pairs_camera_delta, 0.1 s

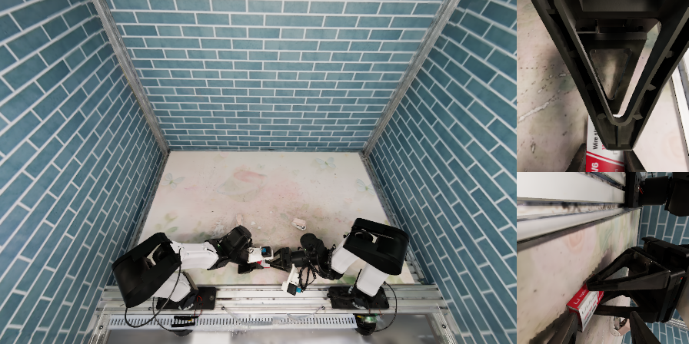R 48 347 812, -92 25 29, -38 -59 -71, 45. L 9 356 832, 68 47 56, 1 77 -64, 31. Camera 884, 1 -63 -77

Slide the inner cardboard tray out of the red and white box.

R: position x=-11 y=-3 z=+1 rotation rx=-0.2 ry=+0.4 rz=+0.4 grip=-1 | L: position x=+1 y=-1 z=-1 rotation rx=+0.1 ry=+0.2 rz=+0.0 grip=-1
